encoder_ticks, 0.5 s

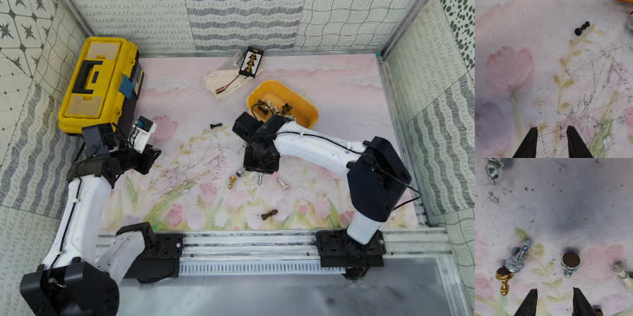R joints 48 107 77 -57 -5 56, 223 -31 64, -6 10 -99, -15 -99 -9, 32. L joints 10 60 39 -38 23 34, 267 285 130, 54 -32 -77, -50 -86 1, 27. Camera -36 24 838, 36 1 -93, -1 -100 -2
2591,3267,2925,1400,1987,2687,32,2165,2730,2496,1620,2311,2436,27

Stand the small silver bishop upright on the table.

2581,3378,3077,1318,1902,2933,32,2165,2730,2496,1620,2311,2436,27
